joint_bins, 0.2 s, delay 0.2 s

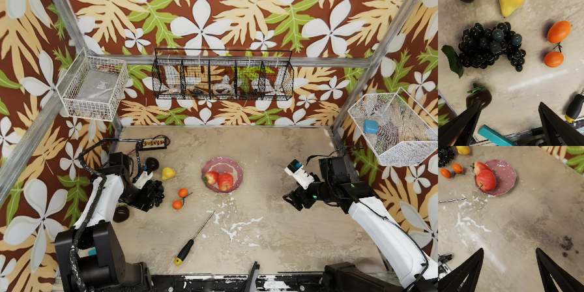R joints 8 66 52 -44 -20 -28, 277 -205 169, 43 40 -81, 67 -74 -1, 83. L joints 12 83 59 -58 7 32, 268 346 106, 15 -9 -98, -35 -94 3, 91. Camera -96 72 885, 63 -2 -78, -1 -100 1

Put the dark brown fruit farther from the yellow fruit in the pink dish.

128 128 128 128 128 128 221 142 123 123 131 130 133 244
